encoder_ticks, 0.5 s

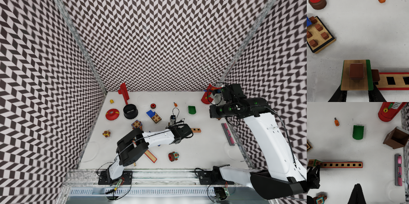R joints 8 77 94 -78 3 5, 292 -270 283, 47 1 -88, 5 -100 1, 0. L joints -64 118 83 -32 -38 -55, 297 -58 61, 68 1 -74, -1 -100 -2, 32. Camera -44 66 797, 63 1 -78, 0 -100 -1
2141,2925,3115,1161,2087,2101,0,1317,3396,2993,1680,1613,1420,32

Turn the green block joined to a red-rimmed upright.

2141,2925,3115,1161,2087,2101,0,1280,3355,2843,1912,1452,1470,0
